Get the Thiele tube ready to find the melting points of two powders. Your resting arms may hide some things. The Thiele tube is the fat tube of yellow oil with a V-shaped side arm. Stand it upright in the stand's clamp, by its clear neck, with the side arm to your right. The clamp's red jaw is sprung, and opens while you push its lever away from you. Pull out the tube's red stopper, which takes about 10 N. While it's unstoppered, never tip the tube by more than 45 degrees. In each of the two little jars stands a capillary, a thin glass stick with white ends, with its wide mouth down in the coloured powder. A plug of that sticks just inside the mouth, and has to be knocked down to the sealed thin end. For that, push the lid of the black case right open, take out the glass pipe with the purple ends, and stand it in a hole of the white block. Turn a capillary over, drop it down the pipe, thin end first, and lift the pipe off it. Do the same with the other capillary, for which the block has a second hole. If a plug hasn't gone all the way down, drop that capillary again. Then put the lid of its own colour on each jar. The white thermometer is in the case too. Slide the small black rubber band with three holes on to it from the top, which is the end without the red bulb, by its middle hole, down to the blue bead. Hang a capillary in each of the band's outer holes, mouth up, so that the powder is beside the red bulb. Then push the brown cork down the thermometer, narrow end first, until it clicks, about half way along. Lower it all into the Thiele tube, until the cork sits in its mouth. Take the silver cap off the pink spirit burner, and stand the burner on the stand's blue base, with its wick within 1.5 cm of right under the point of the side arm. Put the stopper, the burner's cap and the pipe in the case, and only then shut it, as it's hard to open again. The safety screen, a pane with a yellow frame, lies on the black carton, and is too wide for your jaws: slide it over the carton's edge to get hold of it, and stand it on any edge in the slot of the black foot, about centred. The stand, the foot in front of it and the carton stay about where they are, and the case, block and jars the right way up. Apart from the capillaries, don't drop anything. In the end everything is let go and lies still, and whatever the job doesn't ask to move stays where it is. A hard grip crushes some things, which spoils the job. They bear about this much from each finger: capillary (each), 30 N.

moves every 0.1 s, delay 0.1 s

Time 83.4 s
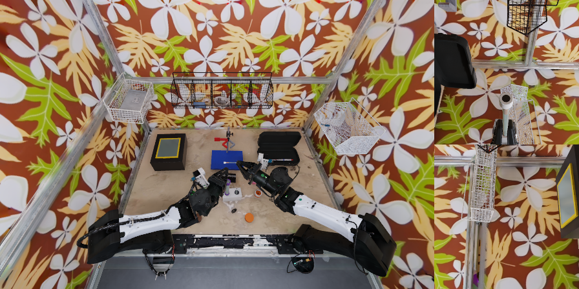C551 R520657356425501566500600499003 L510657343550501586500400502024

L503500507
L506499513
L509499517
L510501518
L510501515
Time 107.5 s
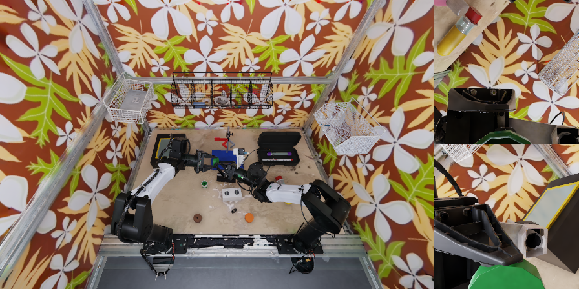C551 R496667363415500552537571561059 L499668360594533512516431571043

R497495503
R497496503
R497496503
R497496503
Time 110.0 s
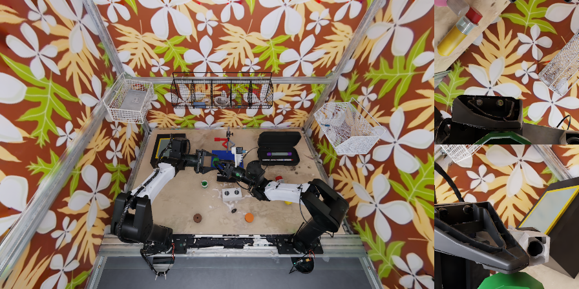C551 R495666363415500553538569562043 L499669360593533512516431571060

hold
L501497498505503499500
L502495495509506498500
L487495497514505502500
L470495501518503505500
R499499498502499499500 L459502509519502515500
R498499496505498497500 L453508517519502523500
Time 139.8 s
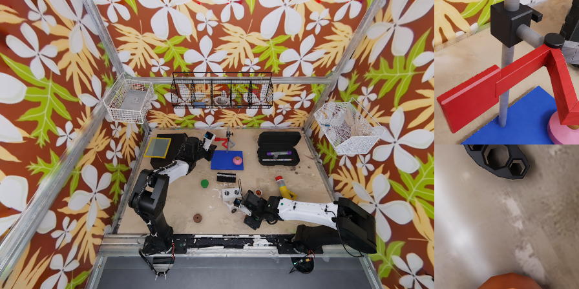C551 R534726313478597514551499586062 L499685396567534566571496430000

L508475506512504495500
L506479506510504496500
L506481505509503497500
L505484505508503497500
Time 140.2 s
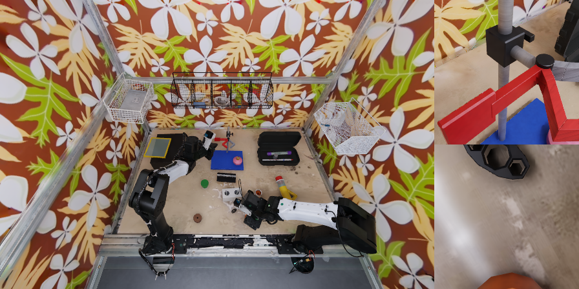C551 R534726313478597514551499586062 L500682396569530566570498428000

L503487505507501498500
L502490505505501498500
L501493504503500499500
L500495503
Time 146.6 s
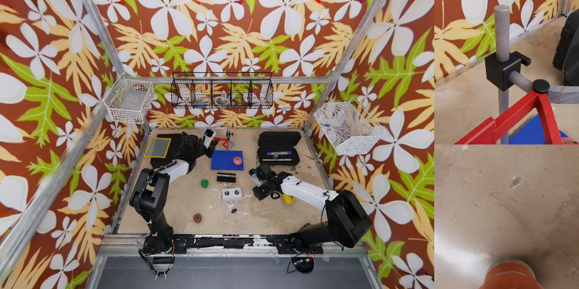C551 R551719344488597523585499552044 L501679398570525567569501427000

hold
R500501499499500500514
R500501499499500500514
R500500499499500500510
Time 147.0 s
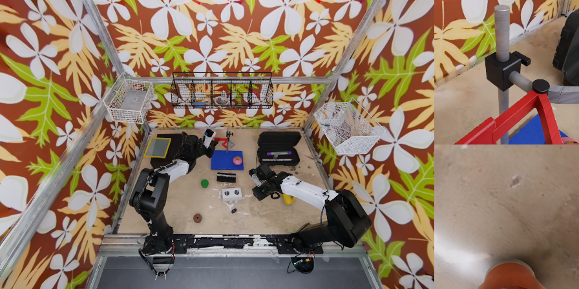C551 R551719344488597522585499552057 L501679398570525567569501427000

hold
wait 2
R501488500
R501476500
R508470501498502500500
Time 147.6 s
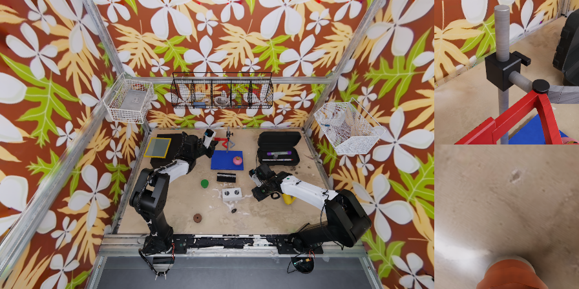C551 R551717344489597520586499552057 L501679398570525567569501427000

R516470501497505500500
R536476497490507500494
R549483492484508499494
R562485490480513499493
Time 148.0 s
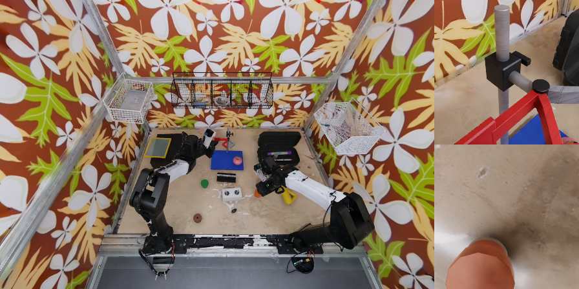C551 R561711346492598515591501542052 L501679398570525567569501427000

R565486487477517498500
R559490484477516499500
R551491483478512499500
R536492482482507501500
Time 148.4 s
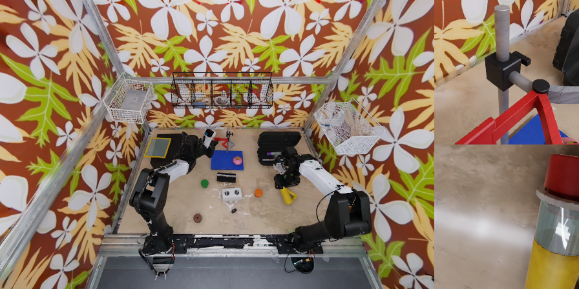C551 R584708346495600498598505518048 L501679398570525567569501427000

R526492485485504501500
R512494487490500501500
R504496490493498501500
R499497491496497501500
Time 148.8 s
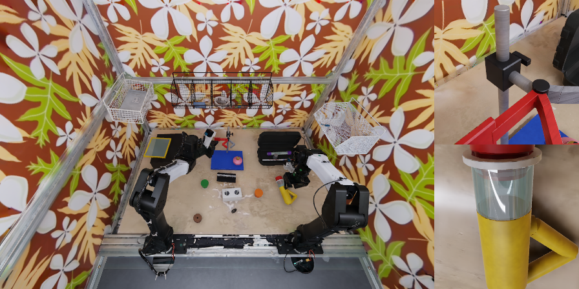C551 R591707344494599488599507512048 L501679398570525567569501427000

R499497494497497501500
R499497495498498501500
R499497496
R499497497
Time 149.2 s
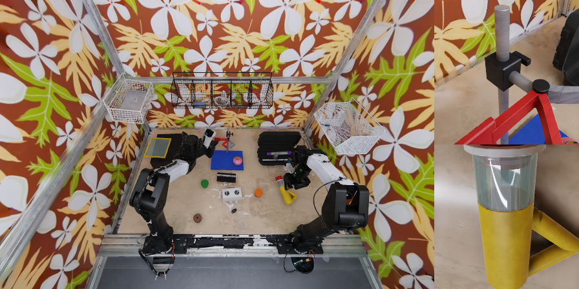C551 R591707343494599486599507513048 L501679398570525567569501427000

R499498498
hold
hold
hold
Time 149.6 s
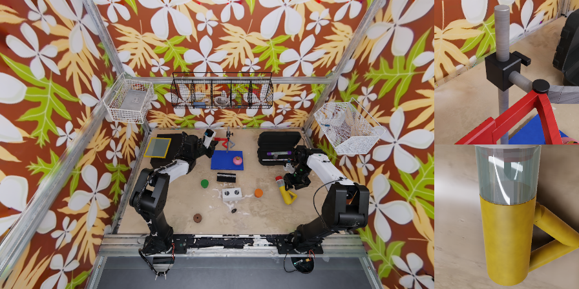C551 R590707342494599485599508514048 L501679398570525567569501427000

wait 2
R498512499
R498525497
R497534495
R497536496
R497531501
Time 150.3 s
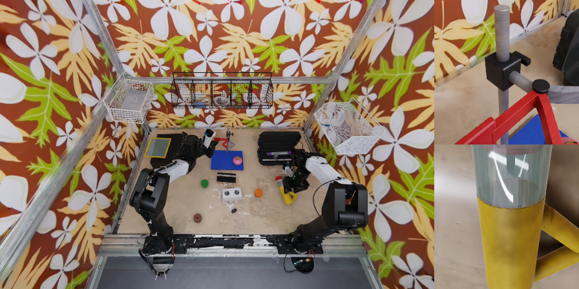C551 R590714339493598483599509514048 L501679398570525567569501427000

R497528504
R497526503
R497525502
R497519502
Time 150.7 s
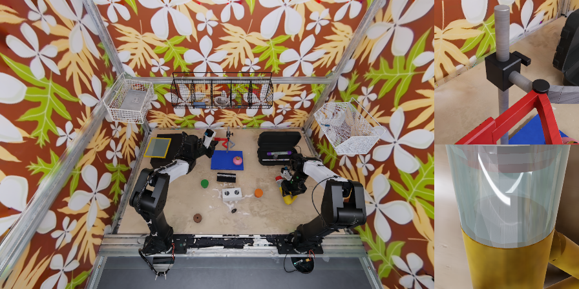C551 R590721339493599484599509514048 L501679398570525567569501427000

R497512502
R497507502
R497506500
R497506499
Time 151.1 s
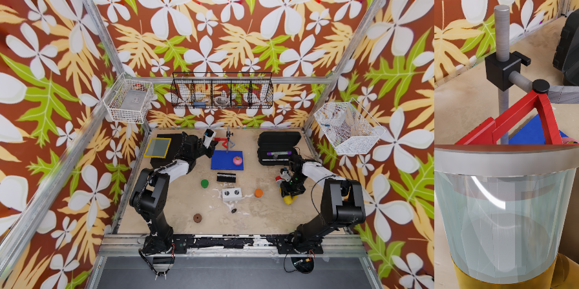C551 R590722340494599486599508514048 L501679398570525567569501427000

R497506498
R498504498
R499503499
hold
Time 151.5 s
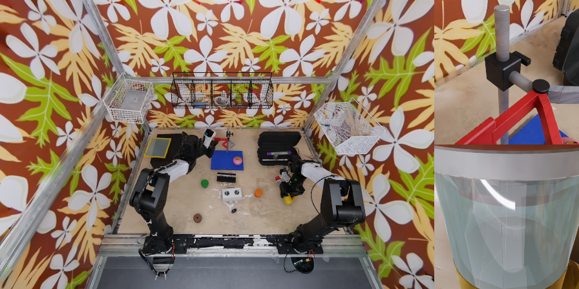C551 R589724340494599486599508513048 L501679398570525567569501427000

hold
R500500499499499501479
R500500499499499501479
R500500499499499500489
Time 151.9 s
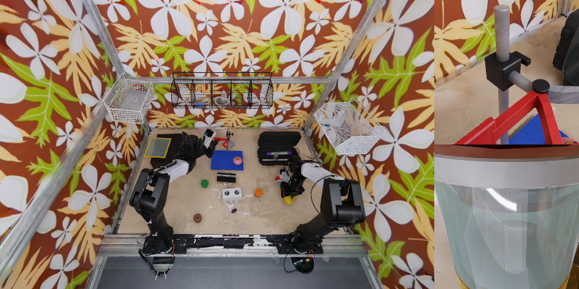C551 R589724340493599486599508513039 L501679398570525567569501427000

R500500500499499500489
R500500499499499500489
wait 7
R500484501
R501468502
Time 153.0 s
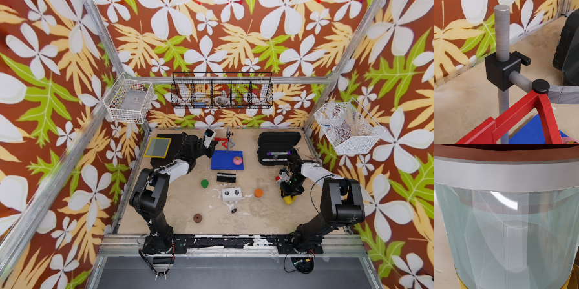C551 R589724339493599485599509514039 L501679398570525567569501427000

R496451504503505500490
R491441508506510500490
R479445512515512499490
R469452516522514498490
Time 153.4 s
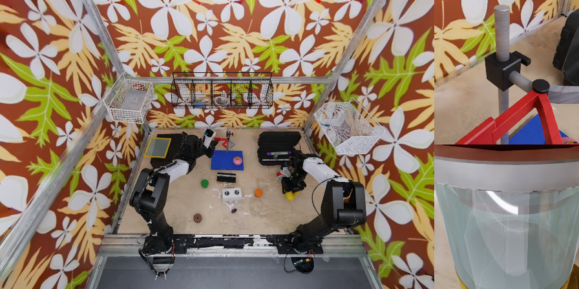C551 R585709343494599491599507511039 L501679398570525567569501427000

R456460525532512498490
R449462536541511498490
R444463547549509499490
R442461556554509501490
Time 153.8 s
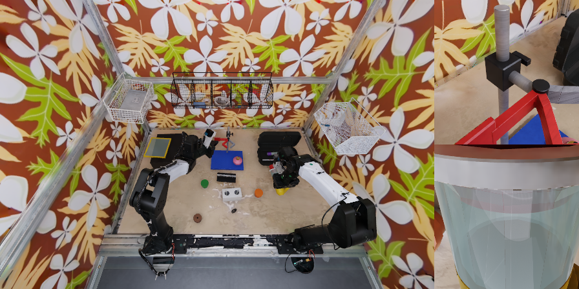C551 R569701347496599516599501515039 L501679398570525567569501427000

R438458562557509504490
R433453565559508507490
R429451563558507511490
R426450560556507514490
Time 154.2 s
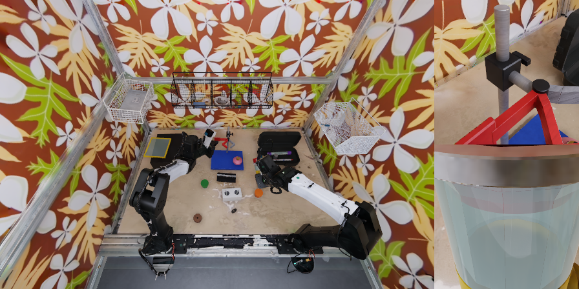C551 R547696357495583555597492522039 L501679398570525567569501427000

R433457555551507515490
R441460550548507516490
R448462546545508517490
R451461542543507518490
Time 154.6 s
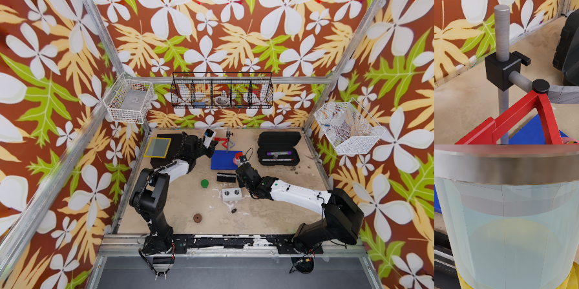C551 R527697367490560579596486523039 L501679398570525567569501427000

R451463537539507522490
R453465533536506526490
R462464529533507526490
R470462527530508524490
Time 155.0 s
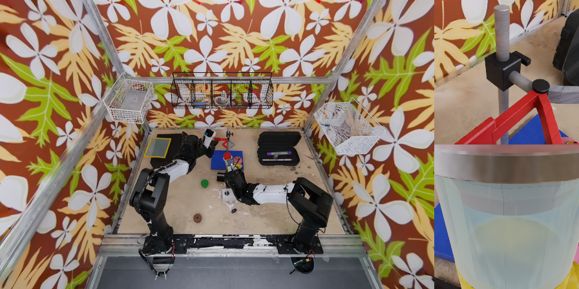C551 R512703374485540591597486522039 L501679398570525567569501427000

R481458524525511522490
R487456524521514521490
R493453519518513520490
R498456514515510518490
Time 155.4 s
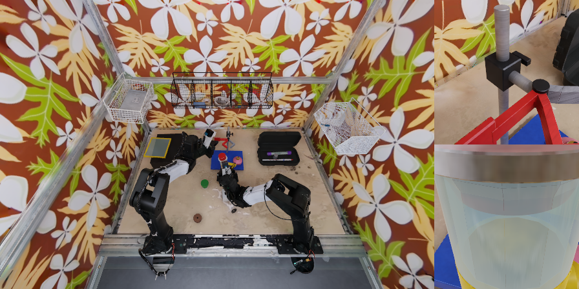C551 R507703379488527595598489515039 L501679398570525567569501427000

R501460509512508515490
R501463507510506514490
R501466506509506514490
R500466506509505514490
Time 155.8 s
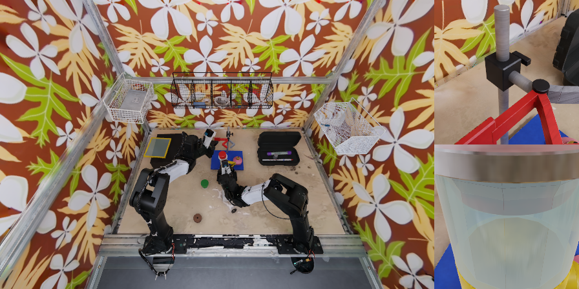C551 R508701380491524597599490512039 L501679398570525567569501427000

R499467506509504513490
R498471505507503512490
R498477503506502510490
R499483501504501507490
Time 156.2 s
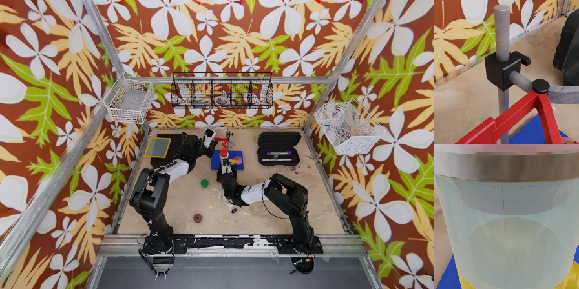C551 R508696381493518598600496508039 L501679398570525567569501427000

R499488500502500505490
R499492500
R499496500
hold
